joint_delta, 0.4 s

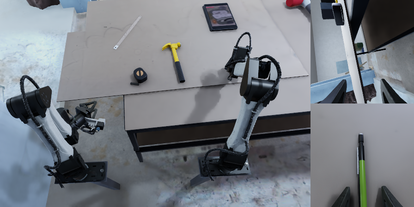R joints -14 128 76 7 19 16, 517 -488 20, 57 -48 -67, -63 -78 2, 46. L joints 20 122 10 82 48 114, 309 280 14, 80 -50 -33, -27 19 -94, 51. Camera -129 -13 844, 47 -1 -88, -4 -100 -1

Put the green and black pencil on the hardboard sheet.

R492290391411489494501 L500500500500500500501
